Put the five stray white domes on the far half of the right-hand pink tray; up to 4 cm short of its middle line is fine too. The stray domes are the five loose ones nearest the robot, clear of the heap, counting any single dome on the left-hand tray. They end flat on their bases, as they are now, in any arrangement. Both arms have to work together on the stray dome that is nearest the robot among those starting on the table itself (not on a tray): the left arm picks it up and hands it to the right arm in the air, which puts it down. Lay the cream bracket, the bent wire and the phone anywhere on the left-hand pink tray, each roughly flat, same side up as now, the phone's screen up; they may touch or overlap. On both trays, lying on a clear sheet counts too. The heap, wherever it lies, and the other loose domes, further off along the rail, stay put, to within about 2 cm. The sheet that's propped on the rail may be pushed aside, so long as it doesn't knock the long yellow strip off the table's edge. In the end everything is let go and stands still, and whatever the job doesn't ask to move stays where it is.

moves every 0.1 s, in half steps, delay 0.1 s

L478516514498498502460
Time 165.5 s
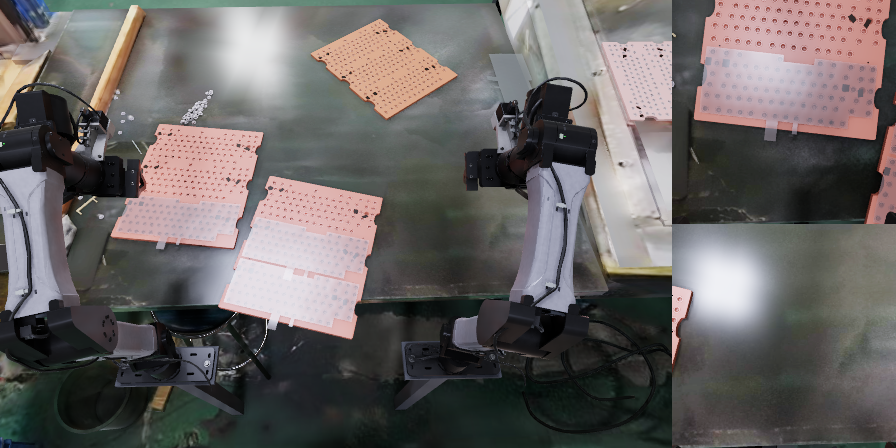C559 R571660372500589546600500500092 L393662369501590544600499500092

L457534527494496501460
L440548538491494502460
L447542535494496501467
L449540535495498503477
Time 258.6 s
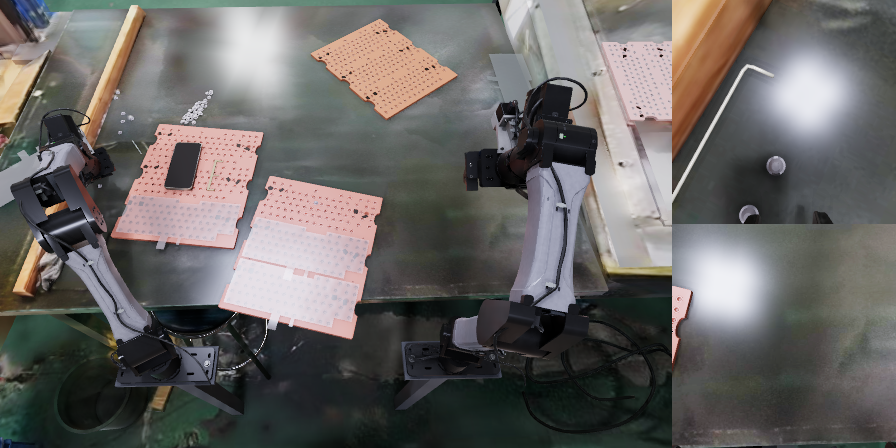C559 R571660372500589546600500500092 L338724426475585547587498548025

L501504496
L501504496
L501504496
L501502496
L501502496
L503502497
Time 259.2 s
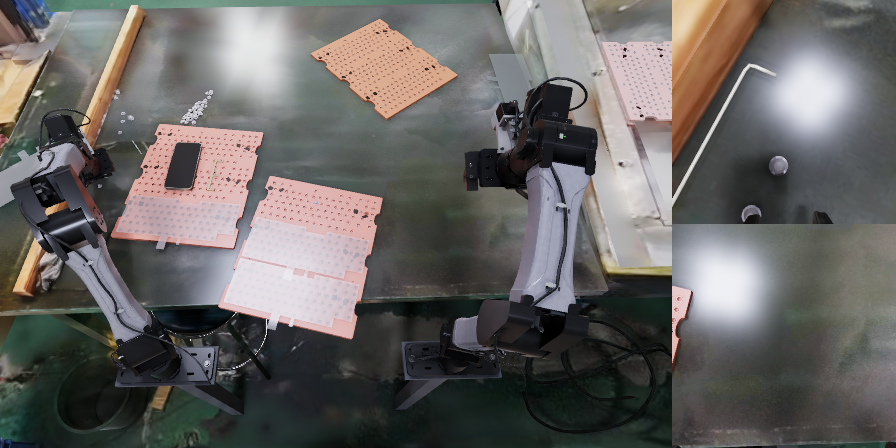C559 R571660372500589546600500500092 L337724426475585547588499548025

L503502497
L503502497
L503502497
L500508502
L496518507
L491524512
L489526514
L489524514
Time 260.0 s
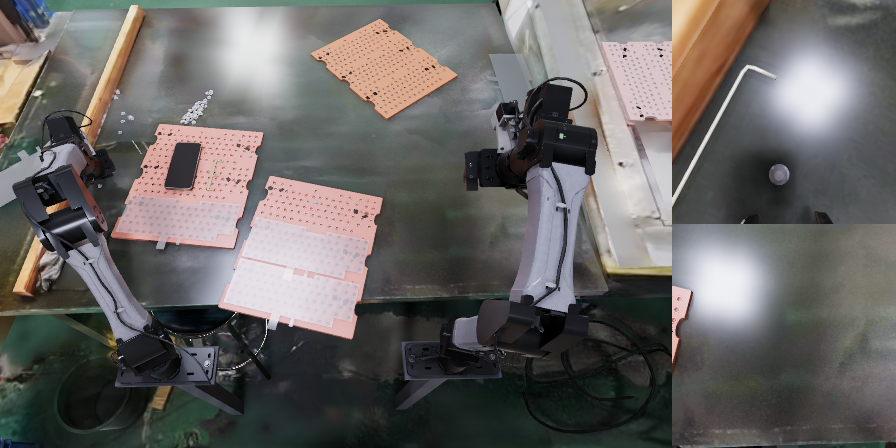C559 R571660372500589546600500500092 L337727427475585546588500548025

L487518513
L487510511
L487506511
L487506511
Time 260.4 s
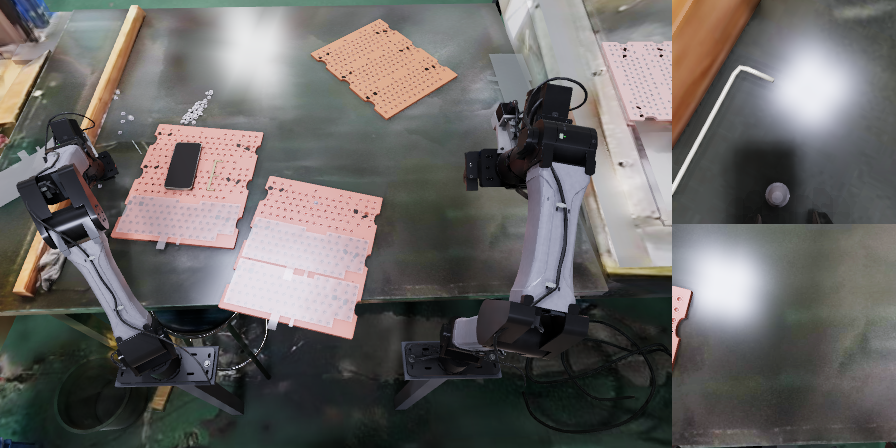C559 R571660372500589546600500500092 L336731428476586545588500548025

L485508511
L488512508
L488514506
L490510506
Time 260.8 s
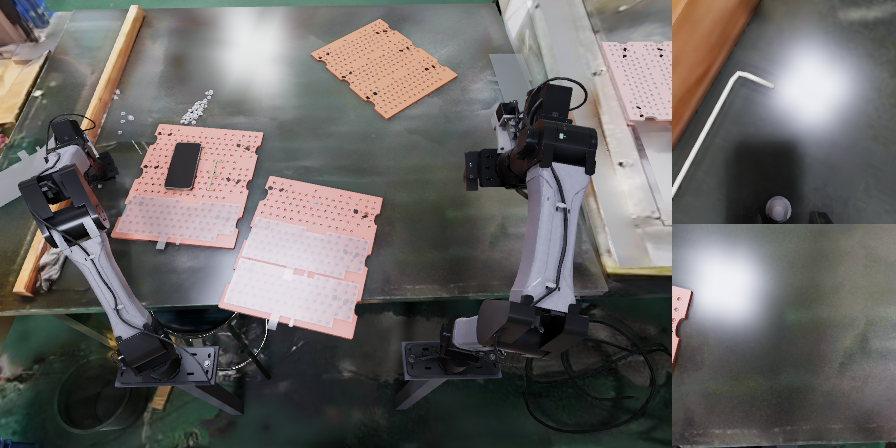C559 R571660372500589546600500500092 L335732429476586545588500548025

L491510504
L491510502
L493510503
L493510503
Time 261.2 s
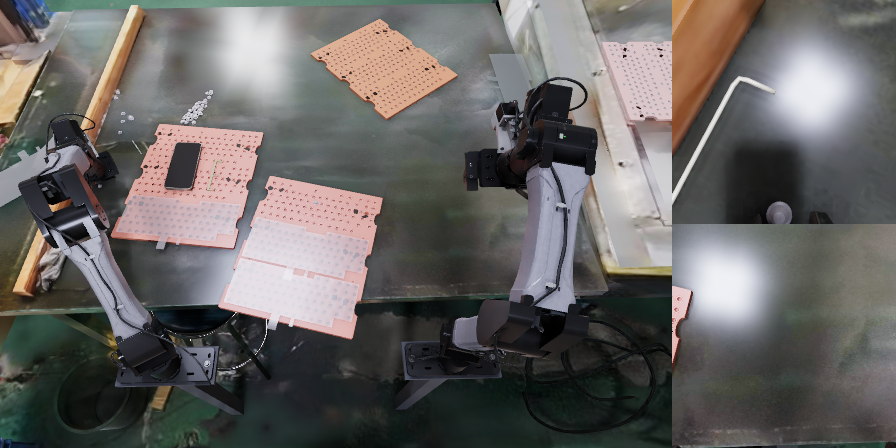C559 R571660372500589546600500500092 L335732430475586546588500548025

L494510501
L494510501
L494510501
L494510501
L493510503
L494510501
L496510499
L498510498
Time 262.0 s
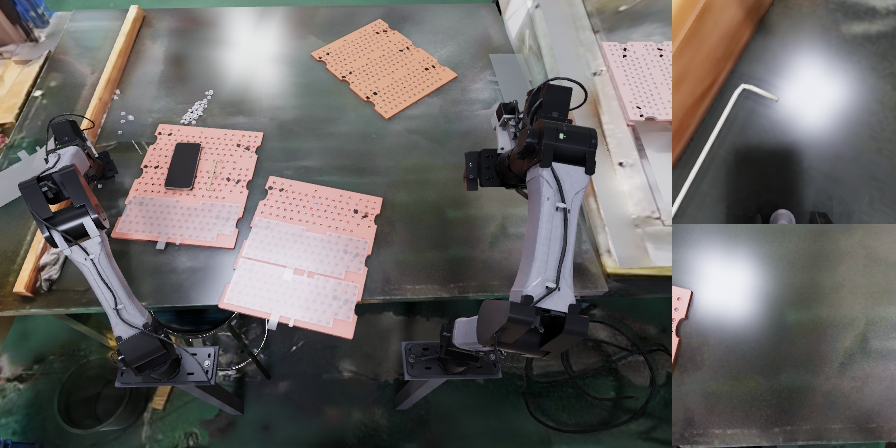C559 R571660372500589546600500500092 L334732430475585547588500548025

L501510496
L501510496
L501510496
L501510496
L501510496
L501510496
L501510496
L501510496
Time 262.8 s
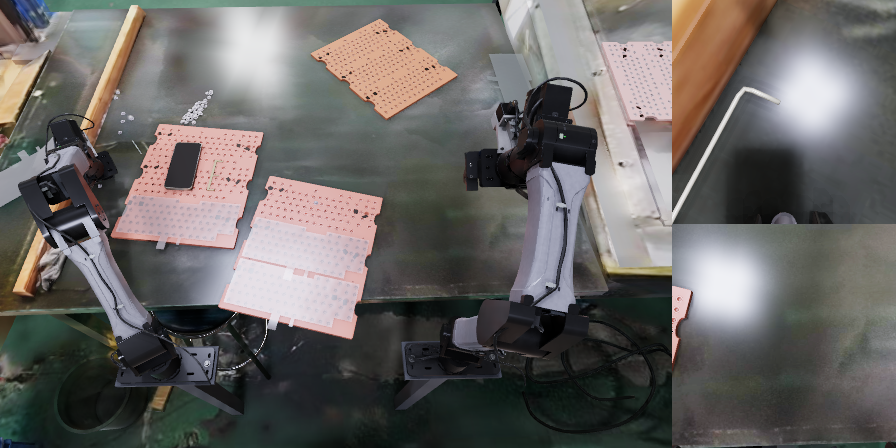C559 R571660372500589546600500500092 L334732430474584547588500548025

L503510495
L503510495
L503510495
L503510495
L503510495
L503510495497500497484
L503510495497500497484
